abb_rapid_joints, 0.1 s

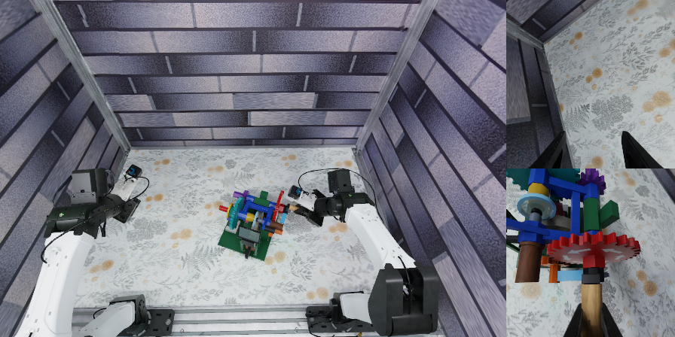R joints 3 76 56 -43 -34 -61, 298 -198 171, 35 58 -74, 92 -36 15, 17. L joints 6 60 68 -55 0 35, 285 335 272, 67 7 -74, -35 -85 -40, 56. Camera -115 -36 903, 63 -1 -78, -2 -100 0
T_ROB_R: MoveAbsJ [2.7,75.7,55.5,-43.0,-34.4,-61.4], vmax, fine, tool0;
T_ROB_R: g_MoveTo 17.4;
T_ROB_L: MoveAbsJ [6.2,60.0,67.7,-55.4,0.1,35.3], vmax, fine, tool0;
T_ROB_L: g_MoveTo 55.6;

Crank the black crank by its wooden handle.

T_ROB_R: MoveAbsJ [2.8,75.9,55.7,-43.4,-34.6,-61.3], vmax, fine, tool0;
T_ROB_R: g_MoveTo 0.0;
T_ROB_L: g_MoveTo 55.3;
